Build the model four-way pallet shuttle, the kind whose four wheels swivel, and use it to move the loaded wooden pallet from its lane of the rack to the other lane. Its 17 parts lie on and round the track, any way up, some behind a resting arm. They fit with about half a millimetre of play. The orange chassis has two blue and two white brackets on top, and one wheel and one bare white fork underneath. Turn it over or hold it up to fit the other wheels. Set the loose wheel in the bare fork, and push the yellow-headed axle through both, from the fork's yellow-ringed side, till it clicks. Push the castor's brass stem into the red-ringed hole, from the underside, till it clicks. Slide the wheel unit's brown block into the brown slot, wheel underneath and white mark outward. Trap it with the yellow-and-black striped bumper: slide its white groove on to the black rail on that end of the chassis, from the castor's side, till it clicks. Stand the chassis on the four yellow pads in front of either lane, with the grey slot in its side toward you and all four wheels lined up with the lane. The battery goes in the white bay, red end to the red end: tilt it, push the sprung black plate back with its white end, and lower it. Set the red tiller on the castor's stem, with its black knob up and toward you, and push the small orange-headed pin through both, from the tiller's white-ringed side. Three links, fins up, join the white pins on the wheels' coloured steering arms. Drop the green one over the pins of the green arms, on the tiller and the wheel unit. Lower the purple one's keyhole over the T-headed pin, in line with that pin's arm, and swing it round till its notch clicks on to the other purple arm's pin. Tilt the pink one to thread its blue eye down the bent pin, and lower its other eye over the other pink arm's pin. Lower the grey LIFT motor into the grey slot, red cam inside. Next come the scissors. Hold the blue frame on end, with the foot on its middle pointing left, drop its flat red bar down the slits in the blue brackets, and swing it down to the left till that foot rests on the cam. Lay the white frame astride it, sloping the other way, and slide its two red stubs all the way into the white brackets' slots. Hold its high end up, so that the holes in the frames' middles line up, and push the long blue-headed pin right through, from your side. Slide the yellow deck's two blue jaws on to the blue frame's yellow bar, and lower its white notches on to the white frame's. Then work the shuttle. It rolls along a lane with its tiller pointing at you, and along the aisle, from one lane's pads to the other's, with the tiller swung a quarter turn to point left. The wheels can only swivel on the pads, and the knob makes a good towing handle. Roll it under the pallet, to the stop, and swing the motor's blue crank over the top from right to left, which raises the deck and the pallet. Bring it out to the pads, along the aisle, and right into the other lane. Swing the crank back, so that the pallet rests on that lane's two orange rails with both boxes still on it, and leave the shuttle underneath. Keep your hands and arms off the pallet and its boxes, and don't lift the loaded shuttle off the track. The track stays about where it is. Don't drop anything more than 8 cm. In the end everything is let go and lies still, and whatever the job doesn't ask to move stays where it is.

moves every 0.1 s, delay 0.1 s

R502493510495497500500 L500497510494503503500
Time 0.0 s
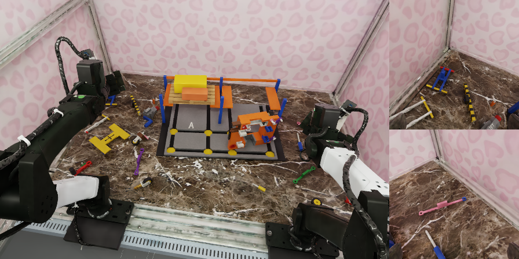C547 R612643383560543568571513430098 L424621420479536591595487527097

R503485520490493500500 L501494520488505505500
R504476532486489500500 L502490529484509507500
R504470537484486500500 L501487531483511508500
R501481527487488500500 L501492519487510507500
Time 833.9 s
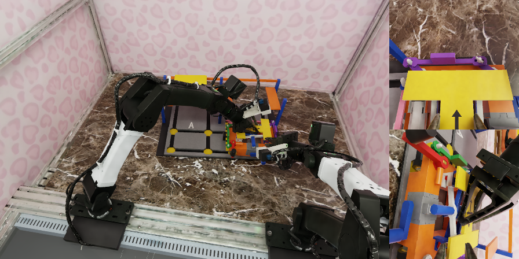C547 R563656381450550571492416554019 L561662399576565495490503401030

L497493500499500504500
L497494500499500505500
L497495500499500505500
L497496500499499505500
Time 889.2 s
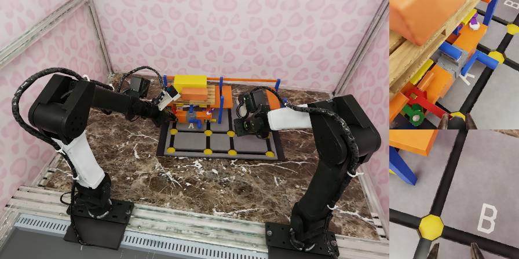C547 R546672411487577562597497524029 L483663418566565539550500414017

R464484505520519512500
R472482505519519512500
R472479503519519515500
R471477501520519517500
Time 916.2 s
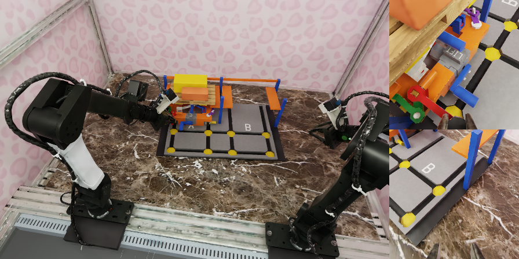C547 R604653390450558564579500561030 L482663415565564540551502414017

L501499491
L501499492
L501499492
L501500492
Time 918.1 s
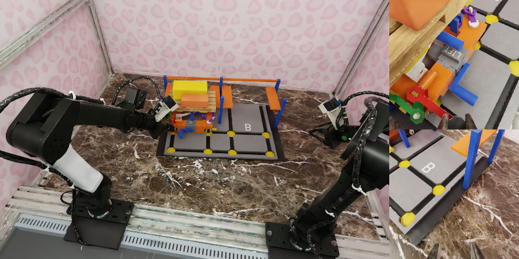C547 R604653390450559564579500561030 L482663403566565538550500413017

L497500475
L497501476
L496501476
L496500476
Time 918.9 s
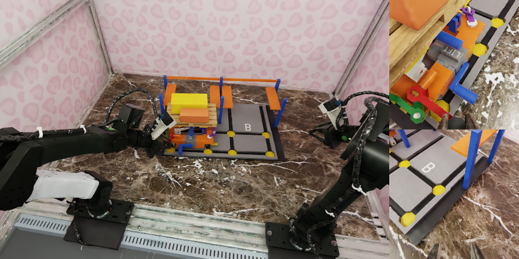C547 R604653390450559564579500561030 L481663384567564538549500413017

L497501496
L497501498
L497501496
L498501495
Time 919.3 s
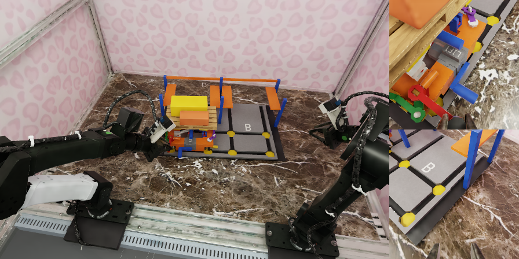C547 R604653390450559564579500561030 L481663381567564538549500413017

L498501495
L498501495
L497501497
L498501500
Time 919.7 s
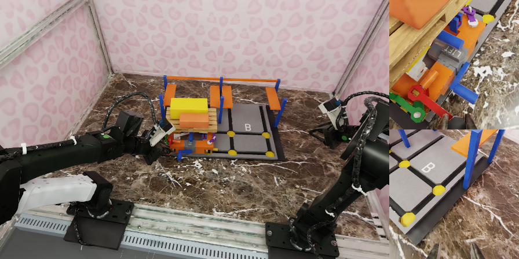C547 R604653390450559564579500561030 L480663378566564538549500413017

L498501503
L499500503
L499500503
L499500503
L499500502
L499500502
L500500502
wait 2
L500498501
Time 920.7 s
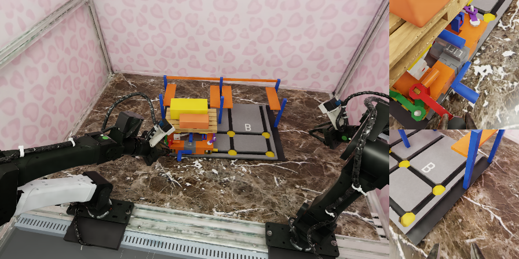C547 R604653390450559564579500561030 L480663378566565539550501414017

L500498501
L500498501
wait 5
L496499502
L492499503
L489500502
L490501501
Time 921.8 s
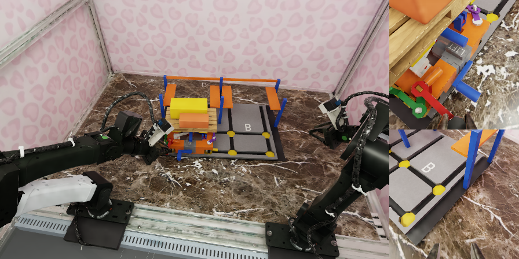C547 R604653390450559564579500561030 L479663379565565540552500415017

L492501499
L493501499501503501500
L492501499
L492501499
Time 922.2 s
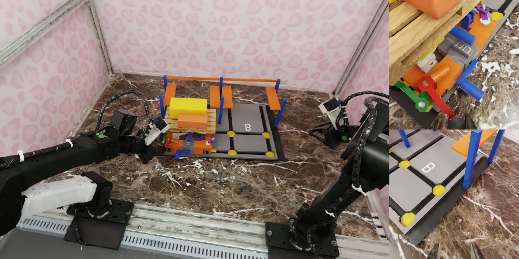C547 R604653390450559564579500561030 L476663380565565540553500415017

L495501498501503501500
L498501497501503501500
L500501497501503501500
L500501497
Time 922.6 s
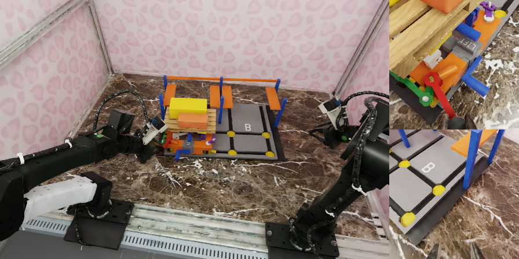C547 R604653390450559564579500561030 L474663380564565541553500416017

L500501497
L500501497
L500501497
L500501498
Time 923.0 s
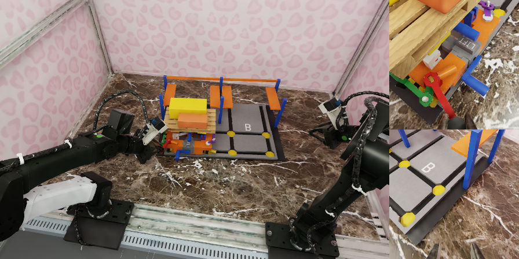C547 R604653390450559564579500561030 L474663380564565540552501415017

hold
hold
L497500502
L494500503
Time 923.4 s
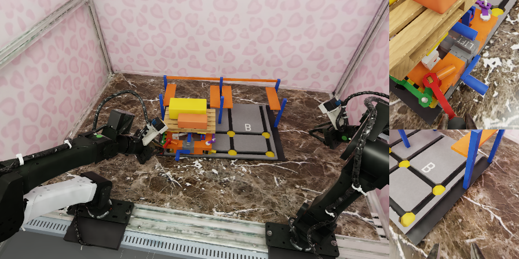C547 R604653390450559564579500561030 L474663379565565540551501414017

L492500504
L492500505
L493500505
L493499506
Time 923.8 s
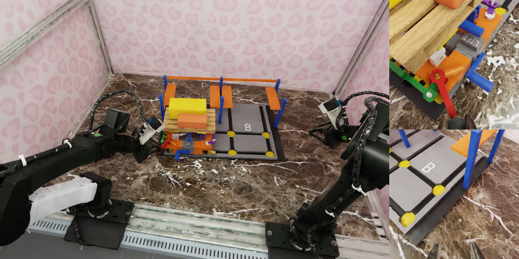C547 R604653390450559564579500561030 L471663381565565540552501415017

L495498505
L497498504
L499498503
L500498503
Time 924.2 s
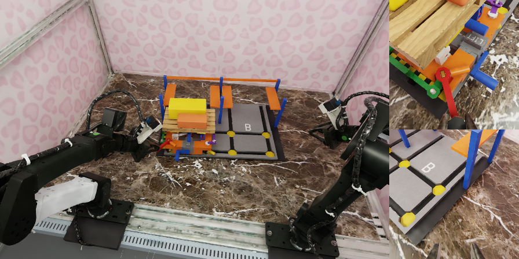C547 R604653390450559564579500561030 L470663381566564540551501414017

L499498503
L499498503
L499498503
L500498502
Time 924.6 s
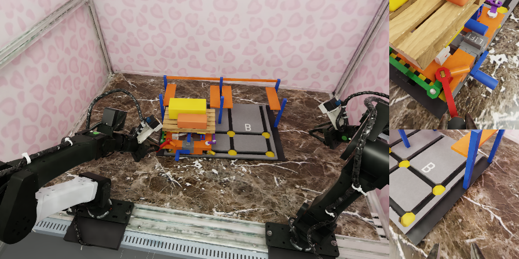C547 R604653390450559564579500561030 L470663381565565539551501414017

L500498502
L500499502
L500499502
L500499502
L500499502
L500499502
L500499502
L500498501
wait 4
L498499504
L496499506
L494499509
L494499508
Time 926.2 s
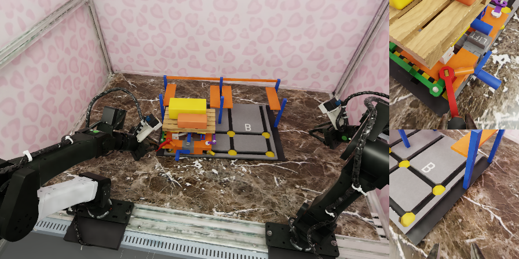C547 R604653390450559564579500561030 L469663383565565540553500415017

L495499507
L495499507502503500500
L496499507502502500500
L497499505502502500500
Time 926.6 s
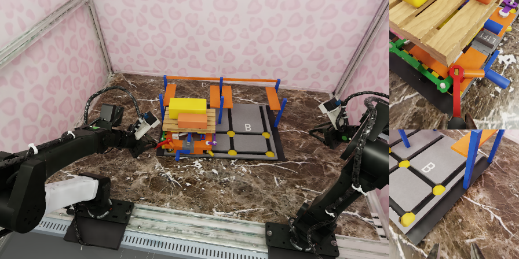C547 R604653390450559564579500561030 L467663385565565539553499415017

L498500502502502501500
L499501500502502501500
hold
L497501504
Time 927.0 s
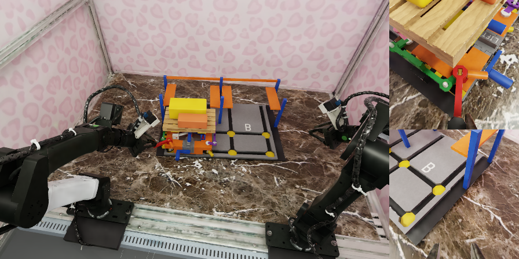C547 R604653390450559564579500561030 L467663386565565539552499415017

L496501507
L495500510
L496499511
L496500510
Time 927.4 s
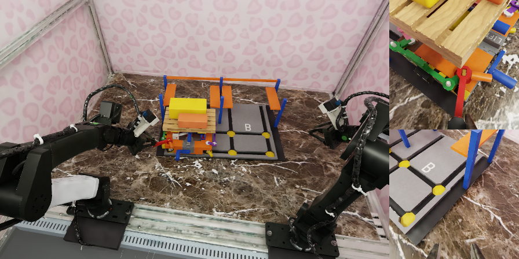C547 R604653390450559564579500561030 L466663388565566538552499414017

L496501510
L497501509
L498500507
L498500504
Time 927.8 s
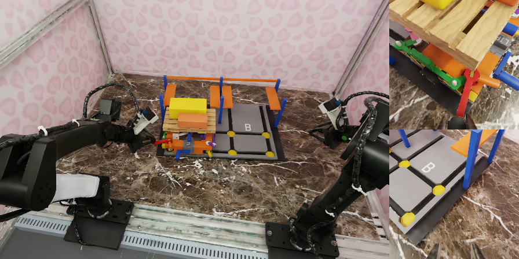C547 R604653390450559564579500561030 L466663390565566538551499414017

L498500503
L498501502
L498500502
L498500502
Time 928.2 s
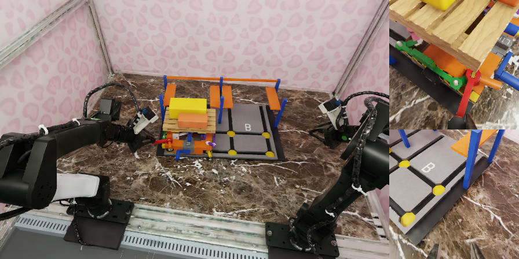C547 R604653390450559564579500561030 L466663390565566538551499414017

L499500502
L499500502
L499500502
L499500502
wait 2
L499500505
L499500508
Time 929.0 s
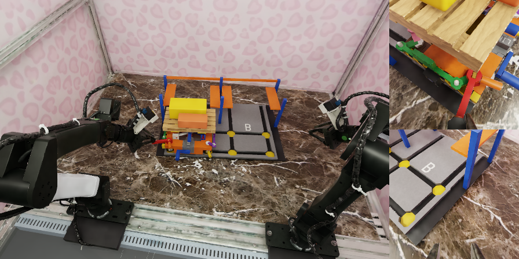C547 R604653390450559564579500561030 L466663391565565538551500414017

L499500510
L501499510
L501499509
L502499509
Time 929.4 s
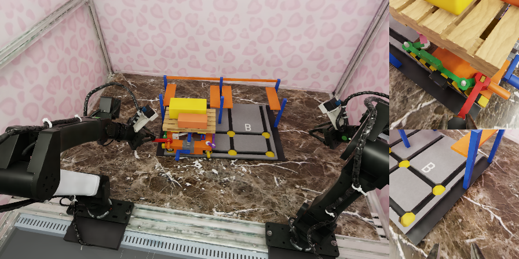C547 R604653390450559564579500561030 L465663394565565539551500414017

L502499507
L502499505
L501499502
hold
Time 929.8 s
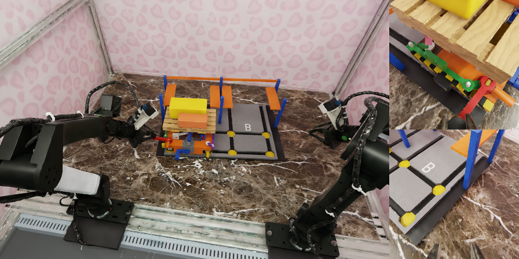C547 R604653390450559564579500561030 L465663396565565539551500414017

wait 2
L504500498
L506500496
L508500494
L509500492
L507501492
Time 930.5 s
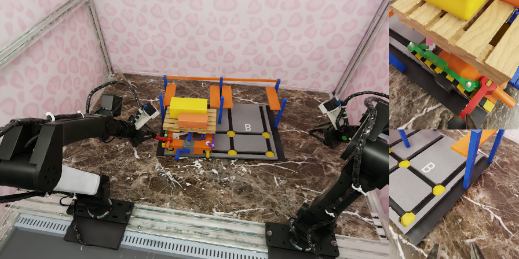C547 R604653390450559564579500561030 L466663396564565540551502414017

L508502492497501498500
L511502492497501497500
L513502492497501497500
L515502491497502497500
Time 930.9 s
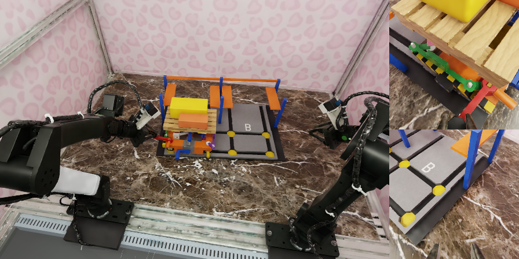C547 R604653390450559564579500561030 L466663396563566542553504415017

L517502491498502497500
L517502491498503497500
L516503491497502496500
L515503492497501496500
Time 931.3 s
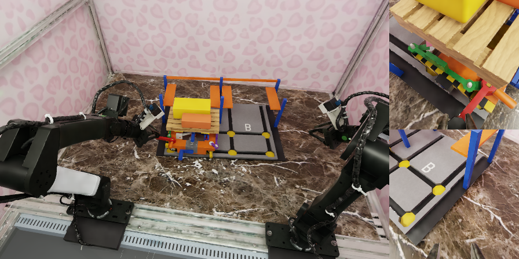C547 R604653390450559564579500561030 L469663396563566541552505415017

L515503492497501496500
L515503492497501496500
L515503493497501497500
L514502493497501497500
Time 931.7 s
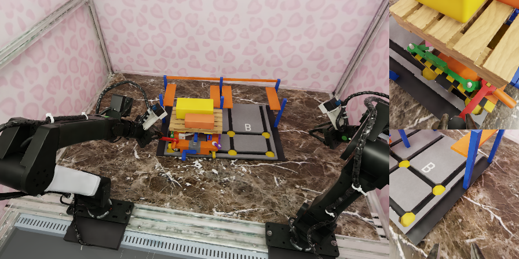C547 R604653390450559564579500561030 L472663395563566541552504414017

L514502494498501497500
L514502494498500497500
L514502494498501497500
L514502495498501497500
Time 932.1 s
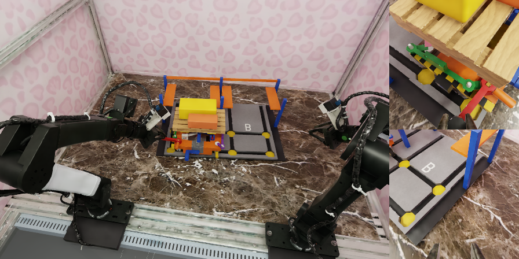C547 R604653390450559564579500561030 L475663395563566540551503414017

L514502495498500497500
L513502495498500497500
L513502494498500498500
L513502495498500498500
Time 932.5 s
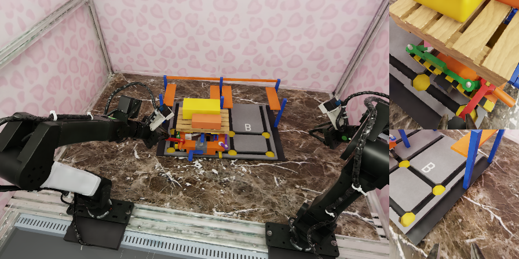C547 R604653390450559564579500561030 L478663395564566540551503414017

L513502495498500498500
L513502495497500498500
L513501495497500498500
L512501495497500498500
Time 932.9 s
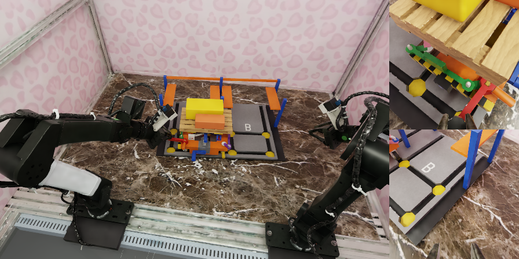C547 R604653390450559564579500561030 L481663394564565540551503414017

L512501495497500498500
L513501495497500498500
L513501495497500498500
L513501495497500498500
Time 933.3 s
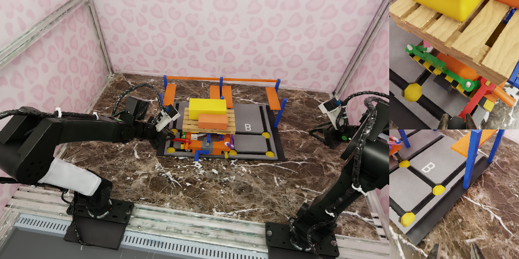C547 R604653390450559564579500561030 L483663394565565540551503414017

L512501495497500499500
L512501495497500499500
L512501495497500499500
L513501495497500499500
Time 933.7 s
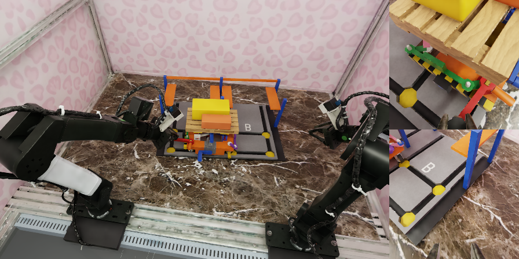C547 R604653390450559564579500561030 L486663394565565540550503414017

L512501495497500499500
L512501495497500499500
L512501495497500498500
L512501495497500498500
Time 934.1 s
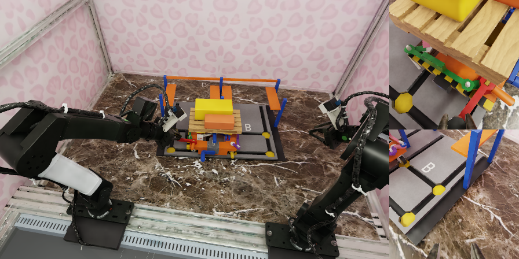C547 R604653390450559564579500561030 L489663394565565540550503414017

L512501495497500498500
L513501495
L512501495
L513501495
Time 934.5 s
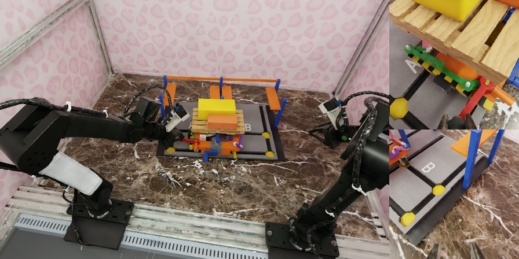C547 R604653390450559564579500561030 L491663394565565540550502414017

L512501495
L512501495
L512501495
L512501495
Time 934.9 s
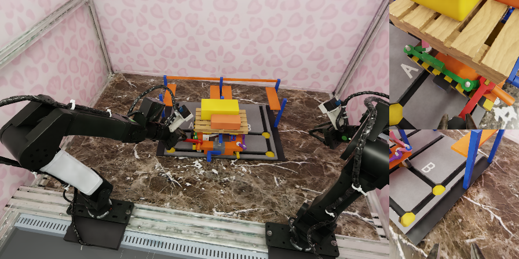C547 R604653390450559564579500561030 L494663393565565540550502413017

L512501495
L512501495
L512501495
L512500496
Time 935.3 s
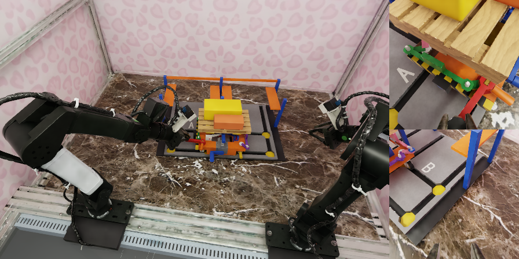C547 R604653390450559564579500561030 L497663393565565540550502413017

L512501496
L512501495
L512501495
L512501495
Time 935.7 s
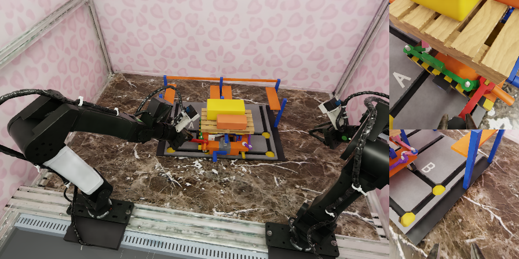C547 R604653390450559564579500561030 L499663393565565539550502413017

L512501495
L512501495
L512501495
L513501495
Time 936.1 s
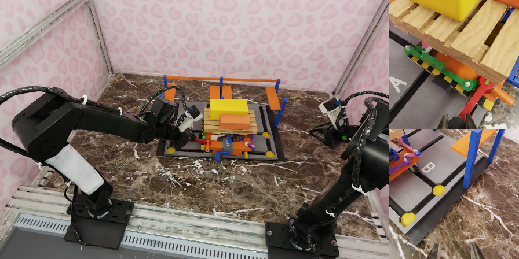C547 R604653390450559564579500561030 L502663393565565539550502413017

L512501495
L512501495
L512501495
L512501495
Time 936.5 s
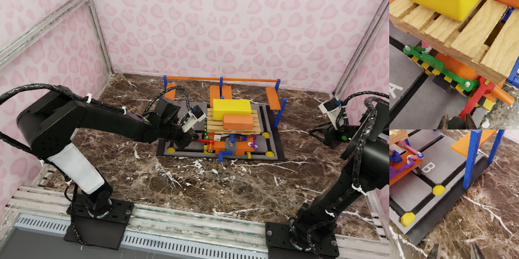C547 R604653390450559564579500561030 L505663393565565539550502413017

L512501494
L512501494
L512501494
L512501495
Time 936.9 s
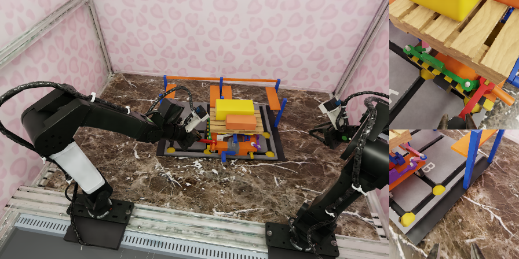C547 R604653390450559564579500561030 L507663393565565540550503413017

L513501494
L512501494
L512501495
L512501495
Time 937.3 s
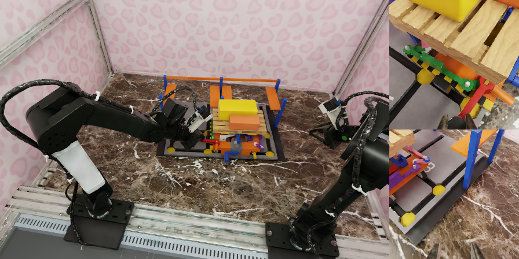C547 R604653390450559564579500561030 L510663393565565539550503413017

L512501495
L512501495
L512501495
L512501495
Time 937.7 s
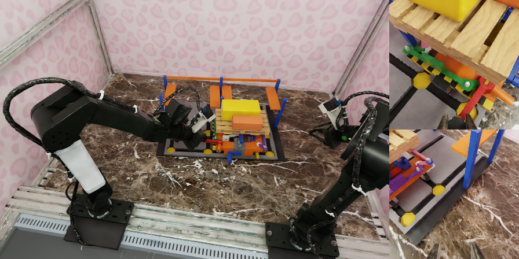C547 R604653390450559564579500561030 L513663393565565539550502413017

L512501495
L512501495
L512501495
L512501495
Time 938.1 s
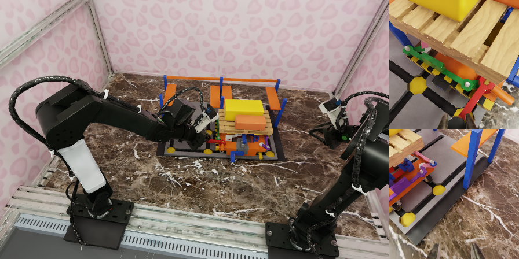C547 R604653390450559564579500561030 L515663392565565539550502413017

L512501495
L511501495
L512501495
L512501495
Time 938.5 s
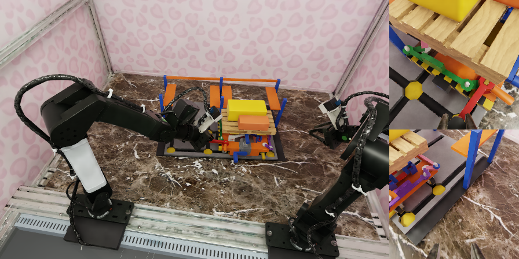C547 R604653390450559564579500561030 L518663392565565539550502413017

L512501495
L511501495
L512501495
L511501495
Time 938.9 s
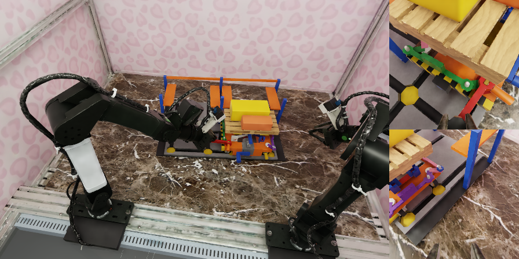C547 R604653390450559564579500561030 L521663392565565539550503413017

L512501495
L512501495
L511501495
L508501495
